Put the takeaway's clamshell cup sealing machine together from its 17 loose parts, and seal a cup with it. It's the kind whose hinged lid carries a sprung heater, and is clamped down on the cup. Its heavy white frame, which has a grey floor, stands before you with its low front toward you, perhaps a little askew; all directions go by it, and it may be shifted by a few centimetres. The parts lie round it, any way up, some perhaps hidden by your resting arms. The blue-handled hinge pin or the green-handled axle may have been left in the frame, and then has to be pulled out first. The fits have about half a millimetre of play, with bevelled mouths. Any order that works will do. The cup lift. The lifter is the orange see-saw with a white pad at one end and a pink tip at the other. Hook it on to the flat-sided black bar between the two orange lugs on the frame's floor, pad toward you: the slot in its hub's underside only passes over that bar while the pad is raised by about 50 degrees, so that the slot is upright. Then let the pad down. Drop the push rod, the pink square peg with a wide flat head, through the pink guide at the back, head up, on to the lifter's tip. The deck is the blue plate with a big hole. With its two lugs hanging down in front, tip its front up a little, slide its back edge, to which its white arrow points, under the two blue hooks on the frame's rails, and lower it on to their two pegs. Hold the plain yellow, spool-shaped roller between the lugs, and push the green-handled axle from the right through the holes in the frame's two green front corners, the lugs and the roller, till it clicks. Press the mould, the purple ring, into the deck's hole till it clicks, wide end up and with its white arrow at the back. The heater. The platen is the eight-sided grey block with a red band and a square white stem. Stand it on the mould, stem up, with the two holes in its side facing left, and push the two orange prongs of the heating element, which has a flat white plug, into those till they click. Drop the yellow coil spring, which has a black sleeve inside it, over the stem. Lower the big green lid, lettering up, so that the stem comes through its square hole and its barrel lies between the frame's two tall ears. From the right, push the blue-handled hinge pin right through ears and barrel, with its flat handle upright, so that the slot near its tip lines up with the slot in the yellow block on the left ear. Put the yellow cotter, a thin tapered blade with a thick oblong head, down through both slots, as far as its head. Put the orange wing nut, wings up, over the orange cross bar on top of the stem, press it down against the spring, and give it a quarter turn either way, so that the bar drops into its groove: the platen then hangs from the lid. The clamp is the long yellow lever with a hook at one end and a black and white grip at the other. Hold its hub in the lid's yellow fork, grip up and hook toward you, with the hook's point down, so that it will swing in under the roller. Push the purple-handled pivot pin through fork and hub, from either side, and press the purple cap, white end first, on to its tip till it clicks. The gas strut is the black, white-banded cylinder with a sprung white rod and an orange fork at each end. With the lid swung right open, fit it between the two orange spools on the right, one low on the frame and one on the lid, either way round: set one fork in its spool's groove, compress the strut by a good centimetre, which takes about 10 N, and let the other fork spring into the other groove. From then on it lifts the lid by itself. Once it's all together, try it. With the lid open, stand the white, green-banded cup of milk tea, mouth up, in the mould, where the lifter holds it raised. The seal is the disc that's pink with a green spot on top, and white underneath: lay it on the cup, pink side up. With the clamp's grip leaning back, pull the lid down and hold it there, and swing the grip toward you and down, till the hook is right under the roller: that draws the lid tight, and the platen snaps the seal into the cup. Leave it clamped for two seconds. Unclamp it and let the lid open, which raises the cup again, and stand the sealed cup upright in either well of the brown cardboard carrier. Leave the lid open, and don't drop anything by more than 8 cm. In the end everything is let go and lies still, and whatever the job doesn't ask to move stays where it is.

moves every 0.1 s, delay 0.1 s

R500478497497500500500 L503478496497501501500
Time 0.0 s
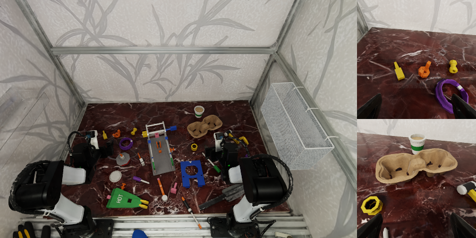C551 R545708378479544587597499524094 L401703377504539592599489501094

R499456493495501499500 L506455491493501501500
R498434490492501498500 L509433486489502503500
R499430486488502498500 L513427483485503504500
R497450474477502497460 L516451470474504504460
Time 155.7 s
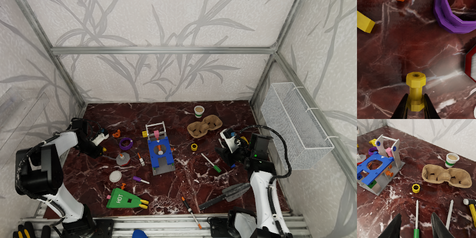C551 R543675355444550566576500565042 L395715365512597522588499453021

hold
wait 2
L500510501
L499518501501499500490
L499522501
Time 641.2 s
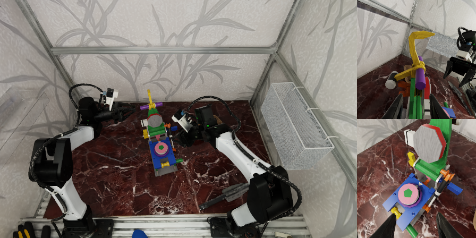C551 R496671365428563528550519585056 L448655392595500530528467410036

R506502483482485500500
R505502485484487501500
R504504484485489501500
R503504485483488502500
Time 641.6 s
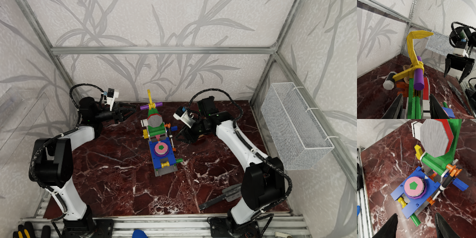C551 R499669364427567514541527587052 L449655392596500529527467410036

R504503487481487502500
R504501488480485502500
R503503485482488502500
R500505481485491502500
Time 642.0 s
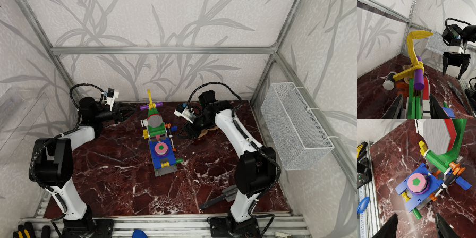C551 R500668366427568501533535588052 L449655392596500529527467410036

R499505479488495503500
R498503484490497503500
R497503488491497504500
R497503489492498504500
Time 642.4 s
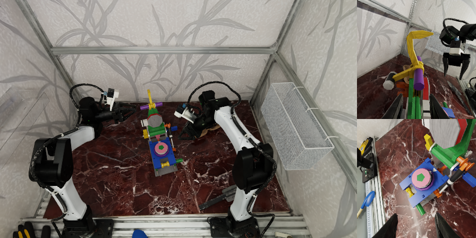C551 R501668363428569494530539587052 L449655392596500529527467410036

R497503492493498503500
R498504496495499502500
R499504498496500501500
R500502500
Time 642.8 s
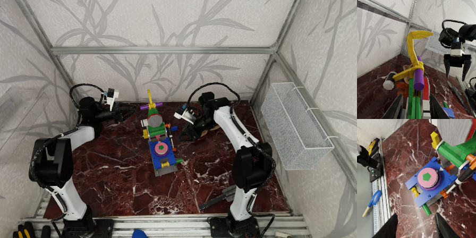C551 R500669361426566489527545585052 L449655392596500529527467410036

hold
hold
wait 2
L510499503
L519498505
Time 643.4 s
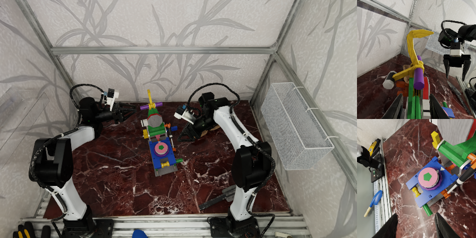C551 R500669361426566488527546585052 L449656392596500529527466410036

L525498507
L523497511
L517496514503498500500
L514498516502497500500
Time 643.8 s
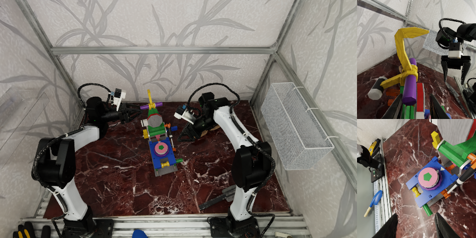C551 R500669361426566488527546585052 L457655391596500526525466409036

L508501514501497500500
L504502512
L500501511501498500495
L499500510502498500495
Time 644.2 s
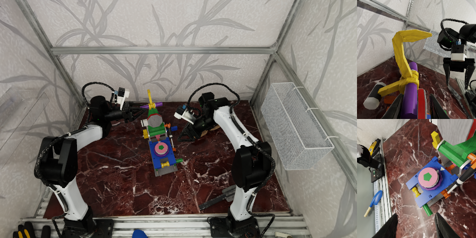C551 R500669361426566488527546585052 L460655392596500527526466410036

L499500510502499500494
L499500509502499500494
L501498500507499502494
L503496489512499503495
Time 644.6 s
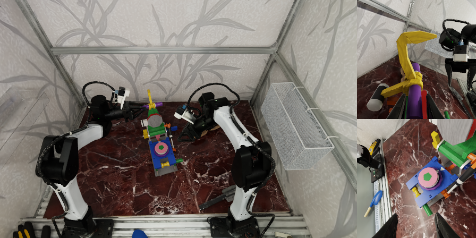C551 R500669361426566488527546585052 L460655394596500528526466410028

L506493477519499505500
L509491466523500506500
L511486460529500507500
L512485457531501507500
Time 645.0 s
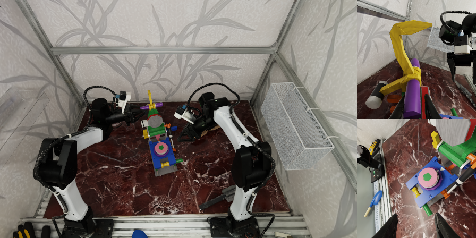C551 R500669361426566488527546585052 L461657391595501531530477407024

L512489455532502508500
L512492455533502508500
L512496456534503508500
L512499456534503508500
